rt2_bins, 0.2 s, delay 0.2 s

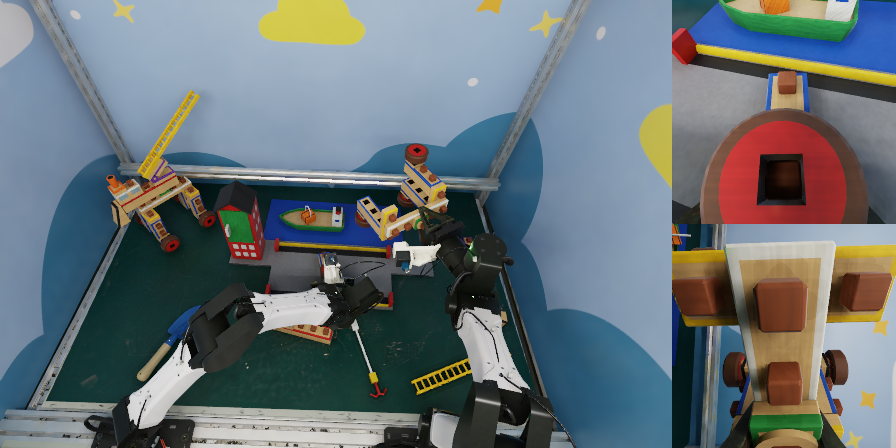R 402 -272 296, 88 47 -1, -2 6 100, 31. L 381 -73 21, 78 19 -59, 23 -97 -1, 69. Camera -115 -76 901, 62 -1 -78, 3 -100 3

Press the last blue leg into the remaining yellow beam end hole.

0 128 128 128 128 128 128 255 128 128 128 130 126 129 73
